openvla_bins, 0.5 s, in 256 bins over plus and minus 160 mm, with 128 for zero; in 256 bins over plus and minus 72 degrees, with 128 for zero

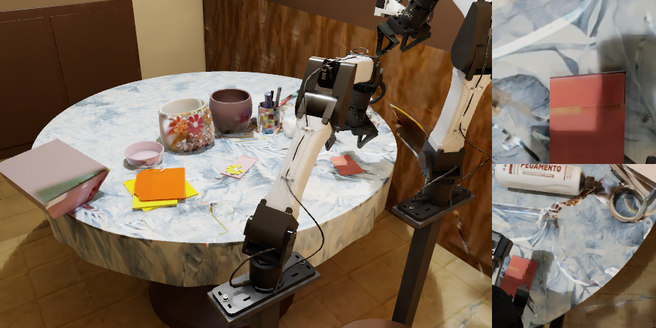R 387 -302 1159, -26 59 76, 84 -26 48, 92. L 270 -51 1207, -8 72 69, 98 -9 20, 92. Camera 638, 0 -86 -51

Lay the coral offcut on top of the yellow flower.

128 128 128 128 128 128 255 128 128 128 128 128 128 255
